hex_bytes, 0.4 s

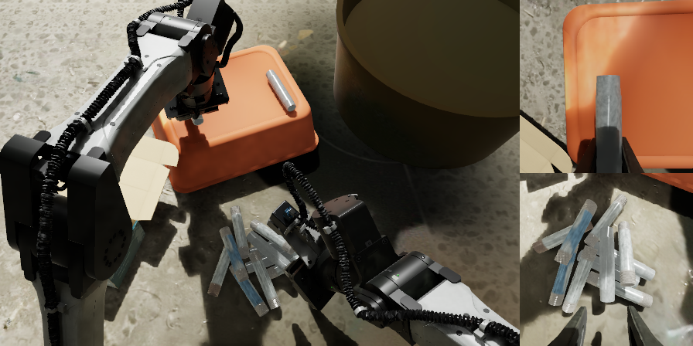R 68 636 214, -42 83 37, 68 1 73, 38. L -112 569 476, -15 91 38, 93 1 36, 20. Camera 720, 1 86 51, 100 -1 0

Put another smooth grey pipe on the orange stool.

78C7F892A8017E77DCA887FA7A18B782B8207D4FFF
